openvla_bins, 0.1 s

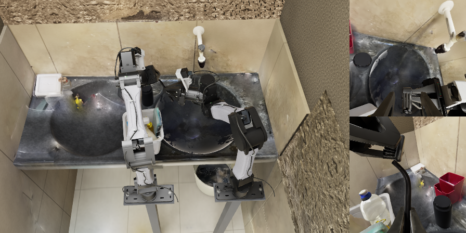R -36 -113 1311, -97 -17 15, 23 -66 72, 8. L -84 -164 1251, 43 -21 88, 85 -24 -48, 37. Camera 1290, 0 -54 -84

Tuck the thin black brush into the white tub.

128 128 128 128 128 128 4 129 128 128 128 128 128 106
